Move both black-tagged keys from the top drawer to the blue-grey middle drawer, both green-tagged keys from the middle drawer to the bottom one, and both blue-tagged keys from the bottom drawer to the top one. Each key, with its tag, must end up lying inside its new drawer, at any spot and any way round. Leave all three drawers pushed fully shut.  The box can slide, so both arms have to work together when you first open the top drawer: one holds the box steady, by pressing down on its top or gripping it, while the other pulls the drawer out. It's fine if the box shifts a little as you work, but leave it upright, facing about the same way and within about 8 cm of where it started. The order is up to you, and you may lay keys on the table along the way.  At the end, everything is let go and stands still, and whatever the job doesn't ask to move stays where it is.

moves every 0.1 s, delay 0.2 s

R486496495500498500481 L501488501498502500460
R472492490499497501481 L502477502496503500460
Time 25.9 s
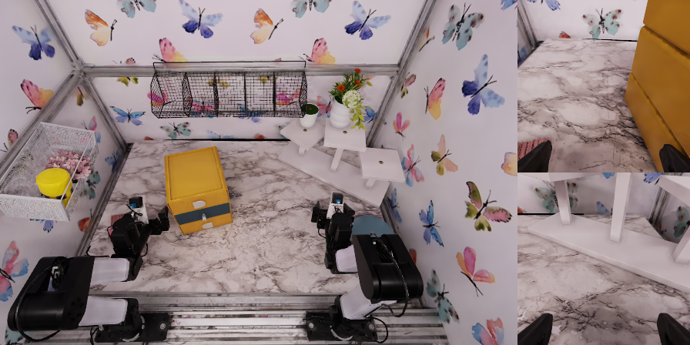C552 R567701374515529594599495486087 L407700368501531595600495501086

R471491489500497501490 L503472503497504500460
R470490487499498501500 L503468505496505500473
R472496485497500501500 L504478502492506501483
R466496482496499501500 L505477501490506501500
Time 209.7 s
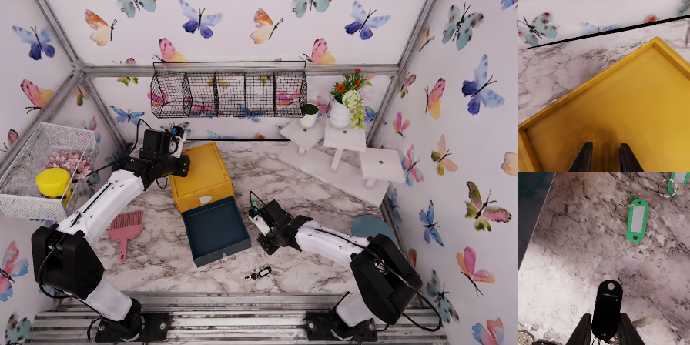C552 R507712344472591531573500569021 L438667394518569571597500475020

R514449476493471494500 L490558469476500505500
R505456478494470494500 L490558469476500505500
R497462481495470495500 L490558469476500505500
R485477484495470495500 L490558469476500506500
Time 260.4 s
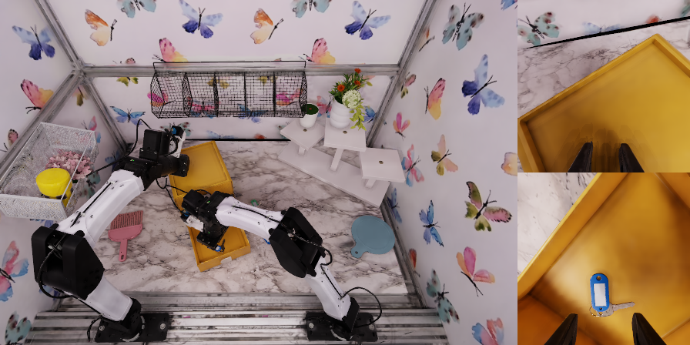C552 R462712343485599506543501590045 L437667394517569571597500477020

R497508497 L491558468476501505500
R498510496 L491558468476501505500
R499512496 L491558468476501506500
R498512496 L491558468476501506500
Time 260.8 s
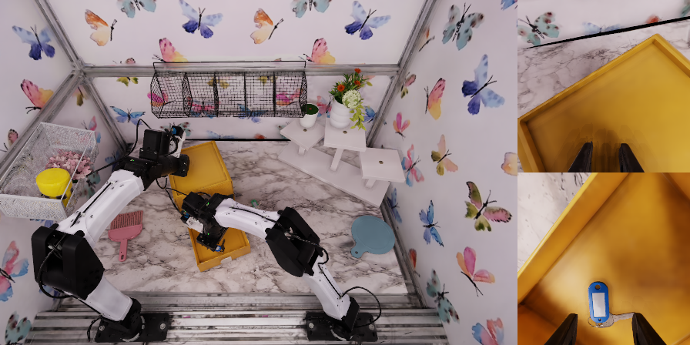C552 R461715343484599506543501590045 L437667394517569571597500477020

R498512496 L491558468476501505500
R498508496 L491558468476501505500
R499505495 L491558468476501506500
R499503495 L491558469476501505500
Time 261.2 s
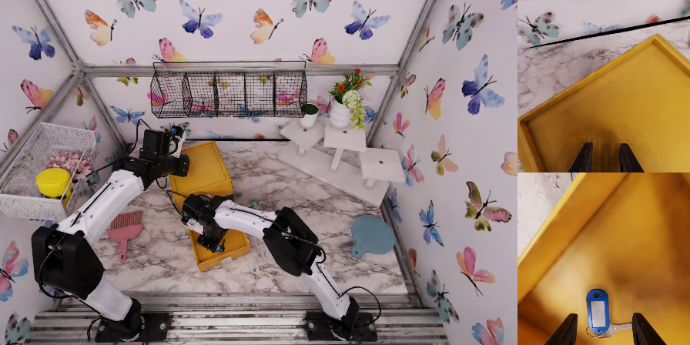C552 R461718343485599506543501590045 L437667394517569571597500477020

R500502495 L491558468476501505500
R500502495 L491558468476501506500
R500503495 L491558468476501505500
R500502495 L491558468476501505500
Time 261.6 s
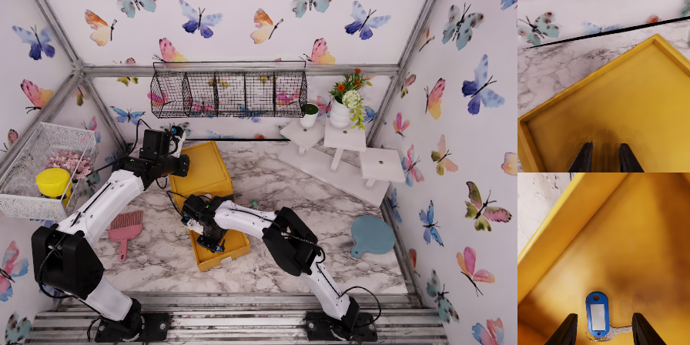C552 R461718343484599506543501590045 L437667394517569571597500477020

R500502495 L491558468476501506500
R500502495 L491558468476501505500
R500502495 L491558468476501505500
R500502495 L491558468476501506500
R500502495 L491558468476501505500
R500502495 L491558469476501505500
R500502495 L491558468476501505500
R501502496 L491558468476501506500
R501501496 L491558468476501506500
R501501497 L491558468476501505500
R501501497 L491558468476501505500
R501501497 L491558468476501506500
R501501497 L491558468476501506500
R501501497 L491558468476501505500
R502501498 L491558468476501505500
R502500499 L491558468476501506500
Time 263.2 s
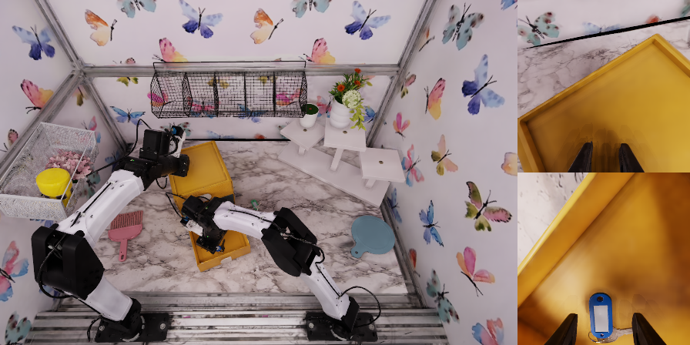C552 R460719342485599506543501590045 L437667394517569571597500477020

R502500500 L491558468476501506500
R502500500 L491558468476501505500
R502508499500500499495 L491558468476501505500
R502515497501500499495 L491558468476501506500
R502517497501500500495 L491558468476501506500
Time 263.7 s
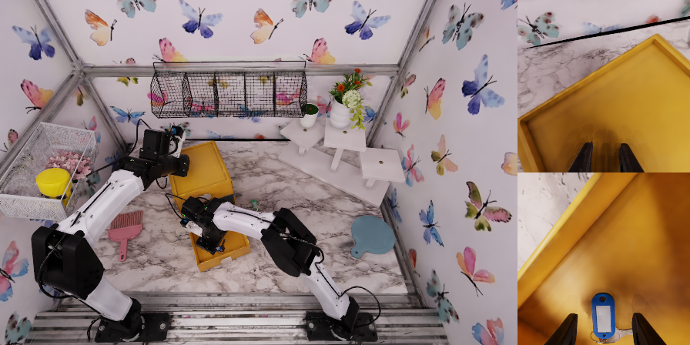C552 R460719342485599506542501591044 L437667394517569571597500477020

R500514499501500500495 L491558468476501505500
R497505503501501501495 L491558468476501506500
R498504502501501501495 L491558468476501506500
R499503502500501501495 L491558469476501505500
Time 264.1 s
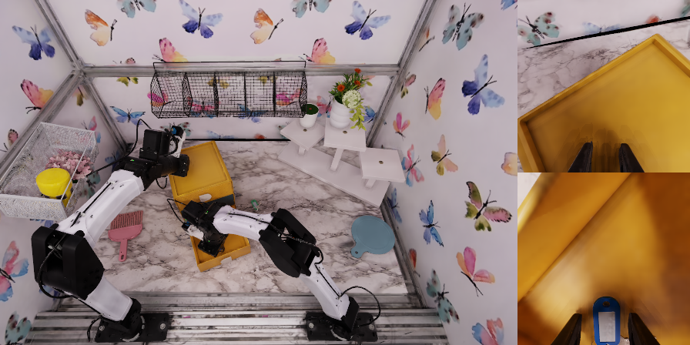C552 R461723341486599506542500591037 L437667394517569571597500477020

R499502501500501501495 L491558468476501505500
R499502501500501501495 L491558468476501506500
R499502501500501501495 L491558468476501506500
R500502500500501501495 L491558468476501505500
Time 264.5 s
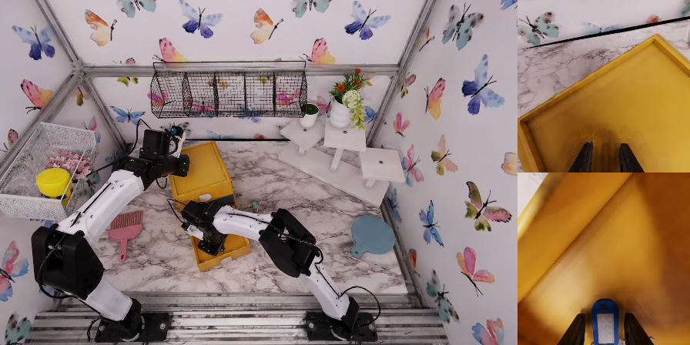C552 R461723341486599506542500591030 L437667394517569571597500477020

R500502500500501501495 L491558468476501505500
R500502500499501500495 L491558468476501506500
R501502500499501500495 L491558468476501506500
R501502500499501500495 L491558468476501505500
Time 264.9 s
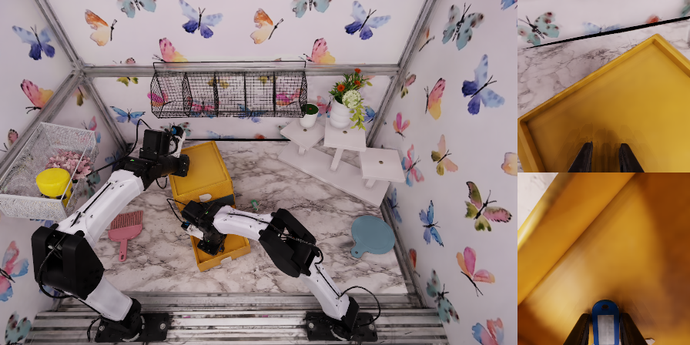C552 R461723341485599507542500591024 L437667394517569571597500477020

R501502500499501500495 L491558468476501505500
R501502500499501500495 L491558468476501506500
R501502500499501500495 L491558469476501506500
R501484500500501501508 L491558468476501505500
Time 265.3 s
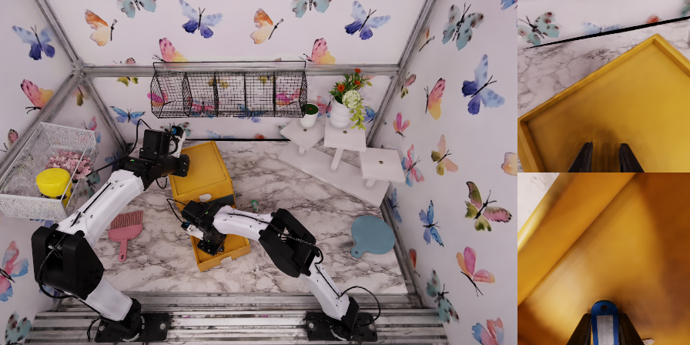C552 R461723341485599507542500591021 L437667394517569571597500477020

R501467500500501502500 L491558468476501505500
R500451500503500509500 L491558468476501506500
R497437502507500517500 L491558468476501506500
R500432505511500524500 L491558468476501505500
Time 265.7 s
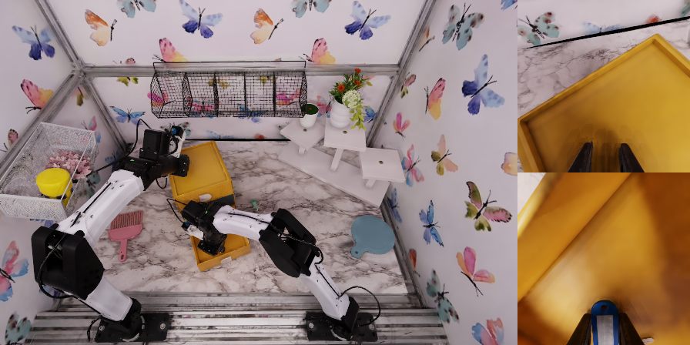C552 R461722341487599506542500591021 L437667394517569571597500477020

R501435510513501529500 L491558468476501505500
R510451518511500523500 L491558468476501505500
R519465527508499515500 L491558468476501506500
R525473531506498510500 L491558468476501505500
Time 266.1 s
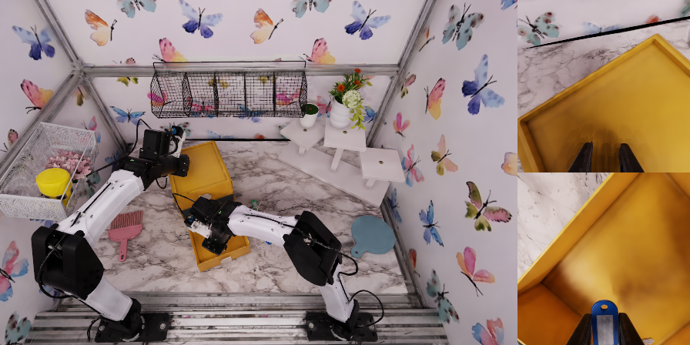C552 R465708338472595511541502591021 L437667394517569571597500477020

R531478527504497505500 L491558468476501505500
R534478522503496502500 L491558468476501505500
R535477520502495500500 L491558468476501506500
R539480517501495498500 L491558468476501506500
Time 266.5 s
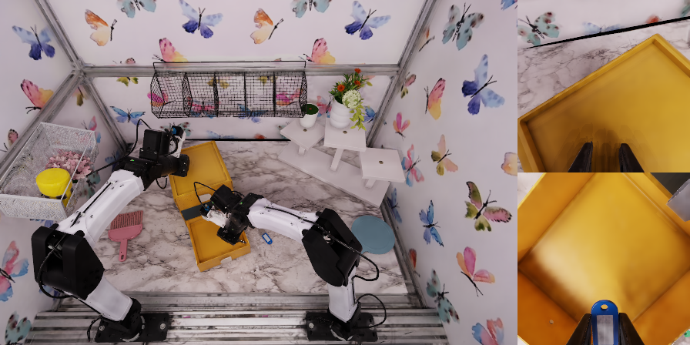C552 R475706347467593513543502590021 L437667394517569571597500477020

R542482516500495497500 L491558468476501505500
R548483516500495494500 L491558469476501505500
R552484519500496493500 L491558468476501506500
R547482518501495494500 L491558468476500506500
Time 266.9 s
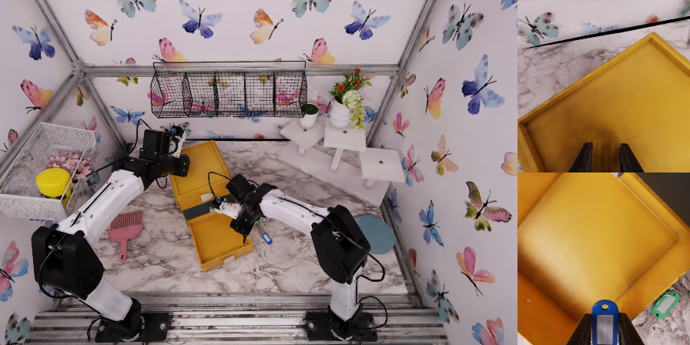C552 R486705352469595510540504592021 L437667394517569571597500477020

R542480518502495495500 L490558468476500506500
R542481519502494495500 L490558469476500506500
R543483519502495495500 L491558468476501505500
R544486520501495494500 L491558468476501505500
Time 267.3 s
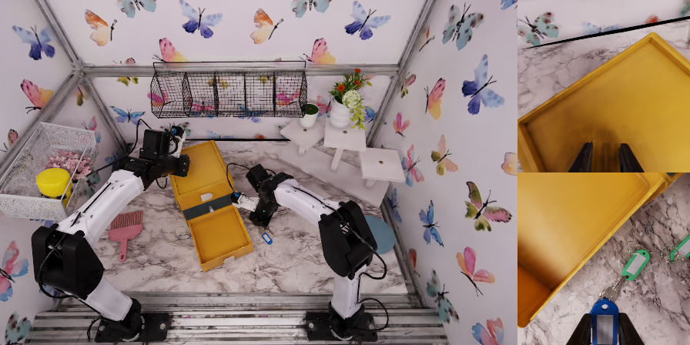C552 R501705358477597506539504592021 L437667394517569571597500477020

R537502519501495494500 L491558468476501505500
R529516518501495495500 L491558468476501506500
R522526515500495495500 L491558468476501506500
R513529513501496497500 L490558468476501506500
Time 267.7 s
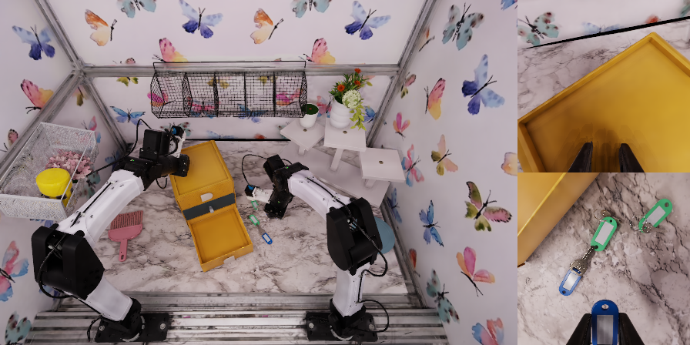C552 R513704364481598505537503593021 L437667394517569571597500477020

R506526511502497498500 L490558469476500506500
R503521511503498499500 L490558468476500506500
R502515511504499500500 L491558468476500506500
R502511511504499500500 L491558468476501505500
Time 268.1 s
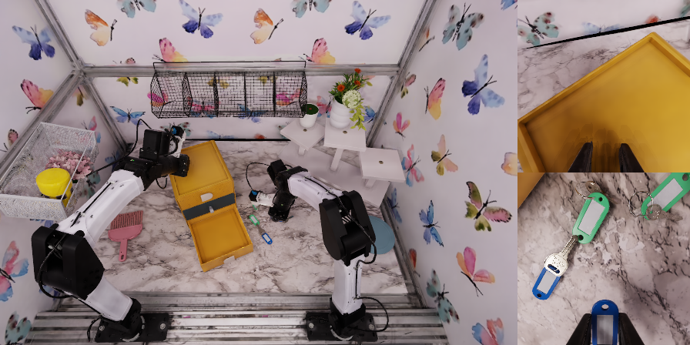C552 R517715366484599501534505594021 L437667394517569571597500476020

R503506509504500500500 L491558468476501505500
R503505508503500500500 L491558468476501505500
R504505507 L491558468476501506500
R504506506 L490558468476501506500
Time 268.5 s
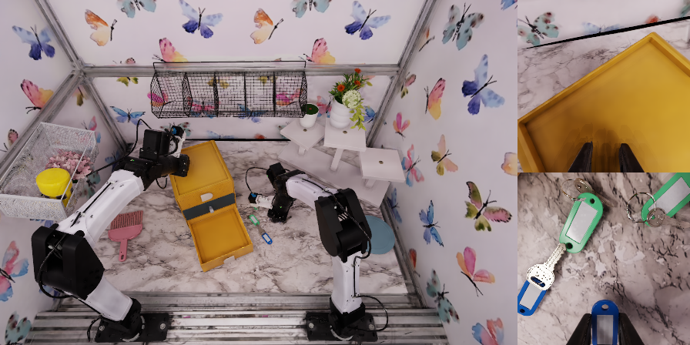C552 R516719367484599502533503594021 L437667394517569571597500476020

R504507505 L490558468476501506500
R504507505 L491558469476500506500
R504506506 L491558468476500506500
R504503505 L491558468476500506500
